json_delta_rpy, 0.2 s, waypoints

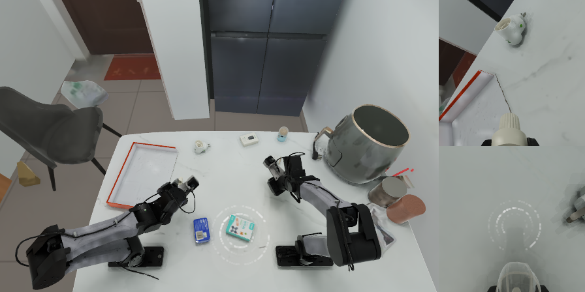R 284 -222 53, 46 30 -84, 56 -83 0, 27. L 242 156 137, 87 -11 -49, -45 -59 -67, 24. Camera -166 -24 980, 57 2 -82, 0 -100 -3

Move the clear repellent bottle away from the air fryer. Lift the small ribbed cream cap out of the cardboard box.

{"right": {"position": {"x": -0.4, "y": 69.3, "z": 6.0}, "rotation": {"roll": 0.8, "pitch": -0.8, "yaw": 25.9}, "grip": 0.00}, "left": {"position": {"x": -2.1, "y": -9.7, "z": 4.4}, "rotation": {"roll": 0.4, "pitch": -6.2, "yaw": -0.3}, "grip": 0.00}}
